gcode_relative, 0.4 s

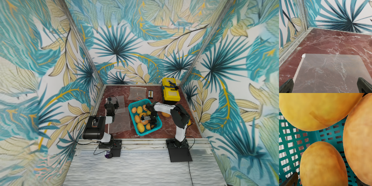R 159 -72 45, -49 16 -86, 87 6 -48, 84. L 385 347 119, 92 25 -30, 26 -96 -1, 93. Camera -107 58 905, 62 -2 -78, -1 -100 2

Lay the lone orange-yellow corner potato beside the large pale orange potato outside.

T1 G91 G1 X-0.3 Y-0.2 Z0.6 A0.0 B0.0 C0.0 S84.0
